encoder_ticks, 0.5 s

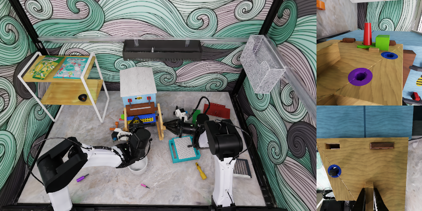R joints 7 126 50 74 -74 89, 391 -96 125, 17 99 0, 0 0 -100, 12. L joints -51 107 53 32 -58 -109, 384 46 161, 97 14 -19, 19 3 98, 49. Camera -124 -68 885, 65 1 -76, 1 -100 0
2128,3477,2615,2889,1208,3063,12,1471,3265,2649,2412,1387,803,49

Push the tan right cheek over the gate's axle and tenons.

2145,3478,2617,2897,1226,3068,0,1471,3265,2649,2412,1387,803,5
